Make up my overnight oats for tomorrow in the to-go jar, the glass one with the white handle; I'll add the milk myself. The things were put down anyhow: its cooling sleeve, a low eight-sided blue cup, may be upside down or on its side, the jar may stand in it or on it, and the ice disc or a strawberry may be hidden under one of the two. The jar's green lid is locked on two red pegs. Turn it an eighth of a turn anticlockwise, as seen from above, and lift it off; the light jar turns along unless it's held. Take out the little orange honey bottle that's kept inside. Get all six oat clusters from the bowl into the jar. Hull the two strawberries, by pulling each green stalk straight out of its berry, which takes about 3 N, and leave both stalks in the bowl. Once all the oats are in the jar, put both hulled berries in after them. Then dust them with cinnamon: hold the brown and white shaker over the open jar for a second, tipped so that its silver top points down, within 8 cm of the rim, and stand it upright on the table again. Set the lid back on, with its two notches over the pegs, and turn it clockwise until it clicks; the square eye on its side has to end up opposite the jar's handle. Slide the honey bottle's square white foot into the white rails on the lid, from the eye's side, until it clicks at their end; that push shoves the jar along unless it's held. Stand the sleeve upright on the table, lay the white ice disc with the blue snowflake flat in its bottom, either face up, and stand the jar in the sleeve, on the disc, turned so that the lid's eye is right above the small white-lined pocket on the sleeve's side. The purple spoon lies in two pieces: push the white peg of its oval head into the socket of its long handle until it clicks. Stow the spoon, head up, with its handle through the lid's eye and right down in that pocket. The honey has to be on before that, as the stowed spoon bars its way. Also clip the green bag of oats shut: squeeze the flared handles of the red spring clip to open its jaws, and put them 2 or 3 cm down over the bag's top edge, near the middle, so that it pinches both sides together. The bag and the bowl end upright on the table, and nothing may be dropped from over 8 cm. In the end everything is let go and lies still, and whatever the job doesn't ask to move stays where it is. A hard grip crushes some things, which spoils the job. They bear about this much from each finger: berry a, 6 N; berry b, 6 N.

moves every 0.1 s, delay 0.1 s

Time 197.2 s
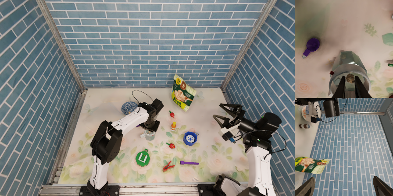C550 R579641353421502561494400496091 L505711360510599510591495459020

hold
hold
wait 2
L497470497498500502500
L494437494497500503500
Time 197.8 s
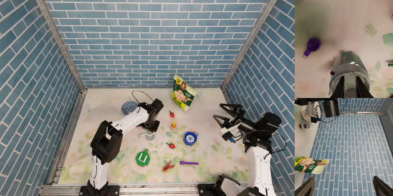C550 R579641353421502561494400496091 L505711360510599510591495459020

L490420507499500502500
L483424517500500501500
L461470532498499505505
L447512546495499508505
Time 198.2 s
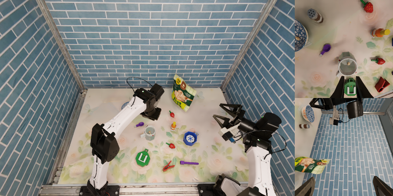C550 R579641353421502561494400496091 L505683367516597519591493460021

L439545551493499509505
L442554556496501507500
L448549554500503505500
L452545554502504503500
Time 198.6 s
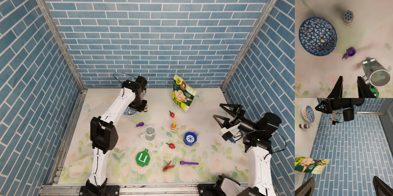C550 R579641353421502561494400496091 L484692383507599515594498466025

L461554547502504503500
L467565539501504502500
L483550525501504502500
L495531515501504501500
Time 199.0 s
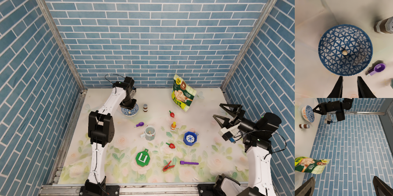C550 R579641353421502561494400496091 L468707395504599515594501467025

L504512511503504499500
L506505507502503499500
L505506503
L505506501
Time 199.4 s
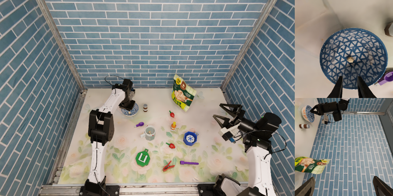C550 R579641353421502561494400496091 L467712398503599516594502466025

L505506501
L505505501
L505506501
L505506501
L504505501
L504505501
L504506501
L504506501
L504506501
L504505501
L504506501
L504505501
L504505501
L503505501
L503505501
L503505501
L503505501
L503505501
L502504501
L502502502
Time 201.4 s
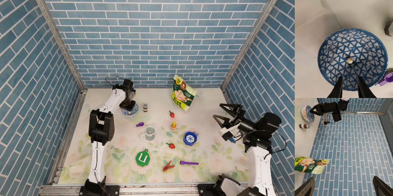C550 R579641353421502561494400496091 L467713398503599516594502465025

L501499502
L501498502
L502507505
L503515508
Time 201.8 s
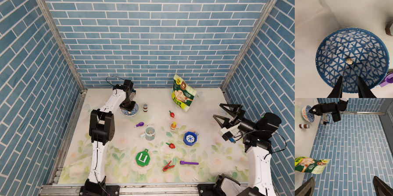C550 R579641353421502561494400496091 L468714398503599515593502464025

L504521509
L503518506
L502515504
L501512502
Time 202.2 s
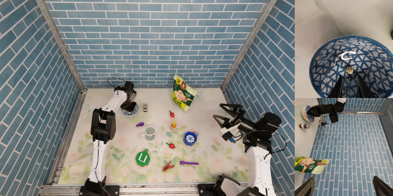C550 R579641353421502561494400496091 L468719400503599516593502464025

L501512501
L500515499
L500515499
L500515498
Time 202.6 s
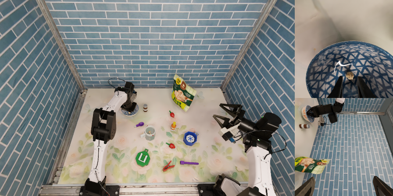C550 R579641353421502561494400496091 L469721402504598517593503464025

L500515498
L499512498
L499509498
L499506497
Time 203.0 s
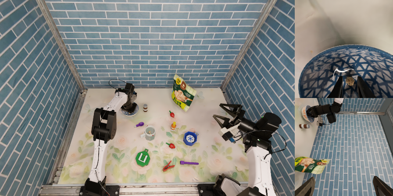C550 R579641353421502561494400496091 L469724402504598517593503464025

L499505496
L499505496
L499505496
L499505496
L499505496
L499505496
L499505496
L499505496
L499504496
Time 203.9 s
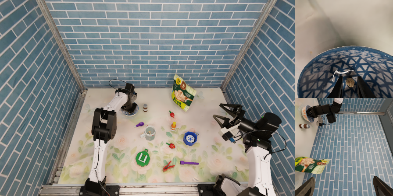C550 R579641353421502561494400496091 L469725402504598517593503464025

L499503497
L500502499
L500502499
L500502499
L500502499
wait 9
L500501499500500500495
L500501499500500500495
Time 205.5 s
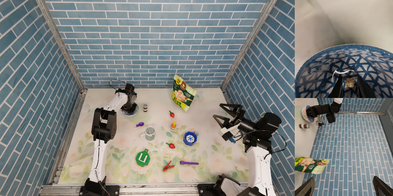C550 R579641353421502561494400496091 L469725402504599517593502464025

L499501499500500500495
L498501498500500501495
L498501498499500501495
L497500497499500501495
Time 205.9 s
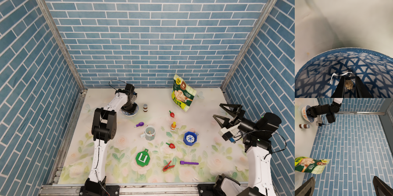C550 R579641353421502561494400496091 L470725402506598518593501464018

L496500496498500502495
L495500496498500502495
L495500496498500502495
L495500496498500503495
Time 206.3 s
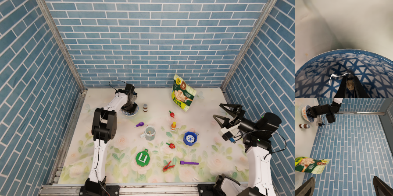C550 R579641353421502561494400496091 L470726402507598518593500464013

L495500496498500503495
L495500496499500503508
L495500496
L495500496
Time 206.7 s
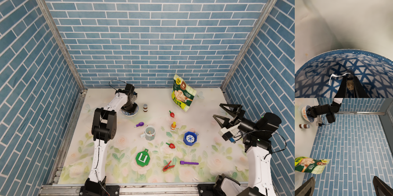C550 R579641353421502561494400496091 L470726402507598518593500464012

L495500496498500503500
L495500496498500503500
L495500496498500503500
L495500496
L495500497
L495499498
L495499498
L495499498
L495499498
L495499498
L495499498
L496499498
L496499498
L497500498
L498500499
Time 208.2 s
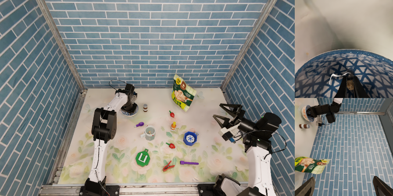C550 R579641353421502561494400496091 L470725402506598517593501463012

L498499499
L498500499
L498500499
L498499499
L498500499
L498500499
L498500499
L498499499
L496466494497499501500
L495433488495499502500
L497413489498500500500
L500407489503500498500
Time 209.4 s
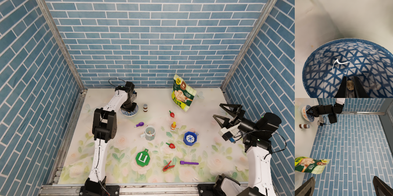C550 R579641353421502561494400496091 L469717401503599513593502463012

L520432474502500497500
L541451463500501497500
L558465448499502496500
L565468439501501494500
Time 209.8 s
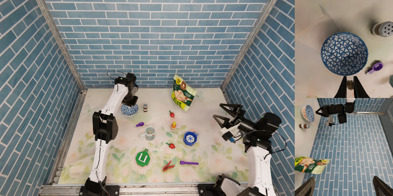C550 R579641353421502561494400496091 L474701396502599512592503461012

L560470434502499492500
L555469440506496490500
L554481445507495489500
L553494445506495489500
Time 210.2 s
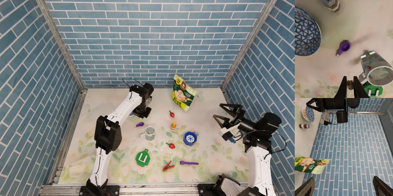C550 R579641353421502561494400496091 L492699371501600505590501456012

L539495465506495490500
L524489488506494491500
L514481507508493490500
L506479512507493491500
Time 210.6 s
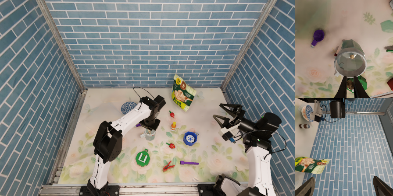C550 R579641353421502561494400496091 L503702357502600503589500455012

L507496510507495491500
L508512509507496491500
L507522507506497492500
L508520508507497492500
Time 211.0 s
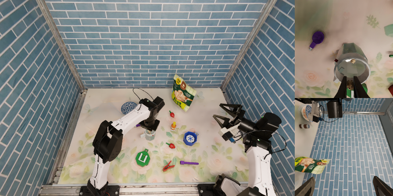C550 R579641353421502561494400496091 L502708357502600504590500457012

L511503512508497490500
L512493513508497490500
L510486511507497491500
L508485508506497492500
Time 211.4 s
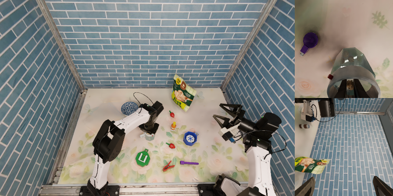C550 R579641353421502561494400496091 L503715358504600506590499457012

L506485506505497493500
L506484506504497493500
L505484506504497494500
L506484506504497494500
L506484506505497493500
L507484507505497493500
L506484507505497493500
L506484506504497493500
L506484506504497494500
L506484506504497493500
L506484506505497493500
L506484507505497493500
L506484506505497493500
L505484506504497494500
L505484506504497494500
L505484505504497494500
L506484506505497493500
L506484507505497493500
L506484506505497493500
L506484506504498494500
L505484505504498494500
L505484506504497494514
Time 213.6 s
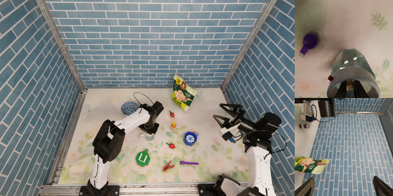C550 R579641353421502561494400496091 L503715358504600506590499457012

L506484506505497493507
L506484507505498493500
L506484506505498493500
L505484506504498494500
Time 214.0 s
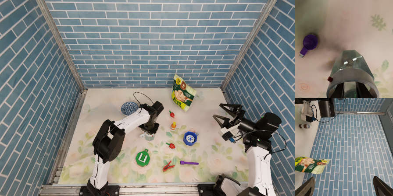C550 R579641353421502561494400496091 L503715358505600506590499457020

L505484505504497494500
L505484505504498494500
R498508513488504507495 L504460504504498494500
R496516525475508515495 L502436502503498495500
R493524535464511520490 L504432504504497494500
R493527540459514522490 L505440505505498493500
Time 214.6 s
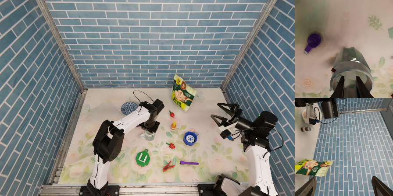C550 R577644356421504561501400508085 L504708359505600507590498457020

R493528540457516521490 L500464499503498495500
R492530540456517520491 L498476497501498496500
R491534539455518519490 L501479500503498495500
R490537538454519517490 L503479503504497494500
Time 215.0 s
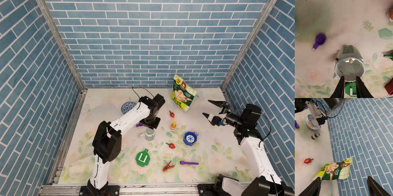C550 R573653369426517565521414547071 L504702359505600506590499457020

R488540536454520515490 L505478505505498493500
R487541535454521513490 L505478505505498493500
R486544532454523510490 L505478505505498493500
R485547531454524507490 L505478505505498493500
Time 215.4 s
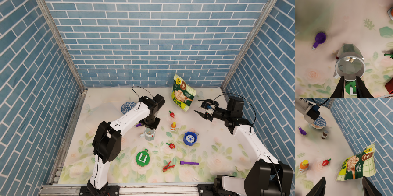C550 R567667381432538563540447575056 L503702358504600506590499457020

R484550528454526504490 L505478505505498493500
R483553525455527501492 L505478506505498493500
R482556521456529496500 L505479505505498493500
R482557519457530492500 L505482504504498494500
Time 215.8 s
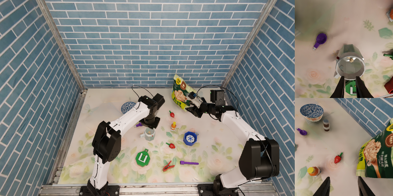C550 R560683391443563553557483581043 L503700359505600507591498458020

R480558517460532488500 L504488502503498496500
R480558516462532485500 L505491502502499496500
R479561512466533480500 L504491502502499496500
R480561510470534476500 L504491502502499496500
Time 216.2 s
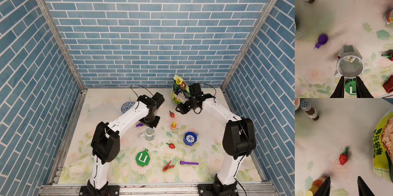C550 R550701398464586536575504566043 L504698360506599509591498458020

R492544501479526481500 L504492502502499496500
R504526494487518487500 L504491502502499496500
R514509490493511492500 L504491501502499497500
R514500498497507495500 L504492501502499497500
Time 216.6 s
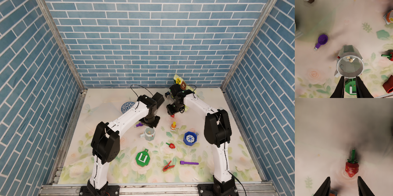C550 R544715399485596522587502549043 L504698360507599508591498458020

R509498501499504497500 L504492502502499497500
R506497503500503499500 L504492501502499497500
R505499503 L504492501502499496500
R505499503 L504492501502499497500
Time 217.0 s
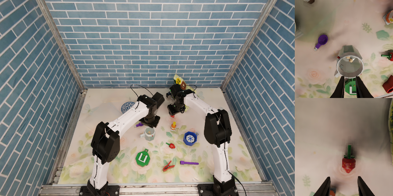C550 R546715398488597521589501546043 L504698360507599509591498458020

R505499503 L503492501502499497500
R504499502 L503492501502499497500
R504499502 L504492501502499497500
R504499502 L504492501502499497500
R504499502 L504492501502499497500
R504499502 L504492501502499497500
R504499502 L504492501502499497500
R503499502 L503492501502499497500
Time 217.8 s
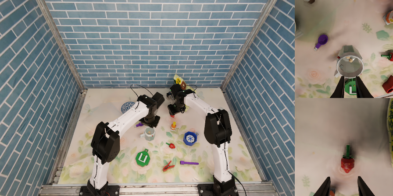C550 R546715398489597521589501545043 L504698360507599509591497459020

R501499502 L503493501502500497500
L502495501
L502497500
hold
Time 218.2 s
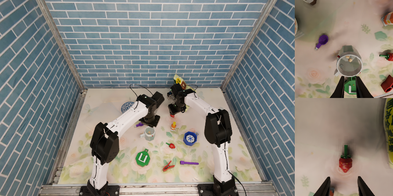C550 R547714399489597521589500545043 L504697360508599510591497459020

hold
hold
hold
R500502499
R500502499
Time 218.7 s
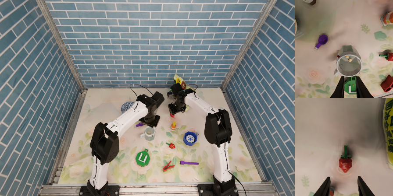C550 R547714399489597522589500545043 L504697360508599510591496459020

R501510502499502499500
R502518504499504499500
R502517504500503499500
R502513503
R500515504
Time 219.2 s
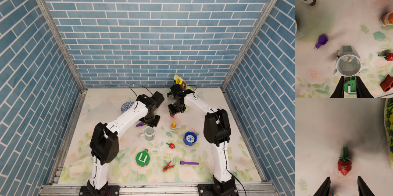C550 R547716400490597521590500543043 L504696360509599510591496459020

R500519503
R500523503
R500522501
R500520501
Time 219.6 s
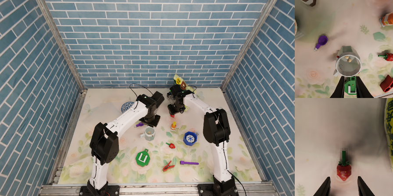C550 R547718401490597523591499542043 L504696360509599510591496459020

R500518501
R500518501
R500520500
R500521500
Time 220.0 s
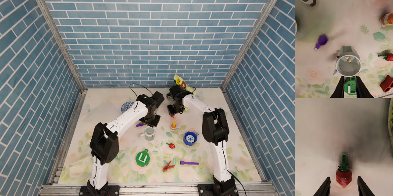C550 R546721402490597523591499542043 L504696360509599510591496459020

R500519499
R500516499
R501513498
R501511498
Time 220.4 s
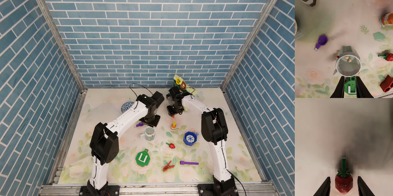C550 R546723402490597523591499542043 L504696360509599510591496459020

R501511497
R501511497
R501511497
R501511497
R501511497
R501511497
R501510497
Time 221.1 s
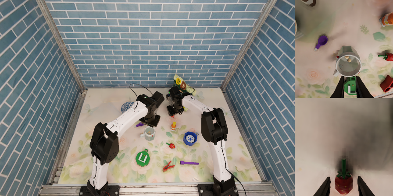C550 R546724403490597523591499542043 L504696360509599510591496459020

R501507498
R500503499
hold
hold
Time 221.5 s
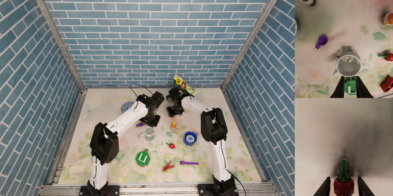C550 R547726402491597522591499542043 L504696360509599510591496459020

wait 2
R500499501500501500500
R499497503
R499497503
R499497503
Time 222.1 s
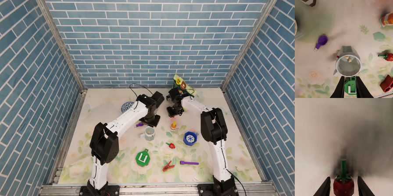C550 R547727402491597522591499541043 L504696360509599510591496459020

R498496503
R498494503
R498494503
R498494503
R498494503500500501490
R498494503500500501490
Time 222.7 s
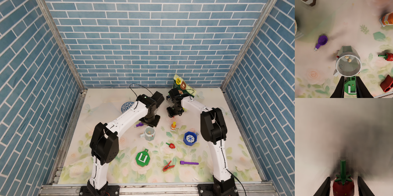C550 R547727402491597521591499541040 L504696360509599510591496459020

R498494503500500501494
R499495502
R499495502
R499496502
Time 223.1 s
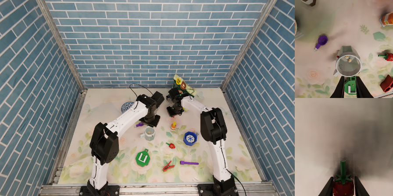C550 R547727402491597522591499541033 L504696360509599510591496459020

R499497501500500500494
R500497501500500500494
R500497501
R499497501
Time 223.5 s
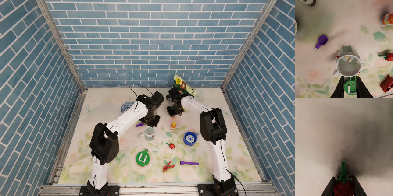C550 R546726402491597522591499541028 L504696360509599510591496459020

R499497501
R499497501
R499497501
R499497501
R499498501
R499498501
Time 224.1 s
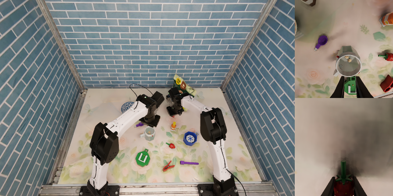C550 R546726402491597522591499541028 L504696360509599510591496459020

hold
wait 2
R499464499 L501487498492500487500
R499429498 L501474497483500475500
R480418488508493507500 L500464501480500464505
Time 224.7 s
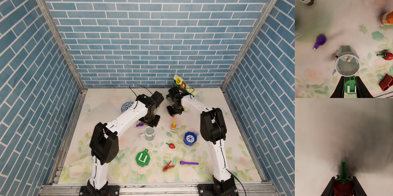C550 R546722403491597521591499541028 L505696360514599507591490460020

R464425474516487514500 L501455504482500459505
R452447446518479517500 L505459501486502455500
R437452441523473522500 L508460500489504453500
R432453443528470525500 L505474499492504453500
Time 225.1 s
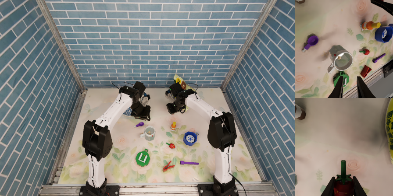C550 R539705393480594528587503549028 L501687363548587493583452470024

R435453446530470527500 L502487502495502453500
R441465444530470528500 L504493502498502466500
R444475441530470528500 L508489503502503477500
R458478463524478522500 L512481506506504486500
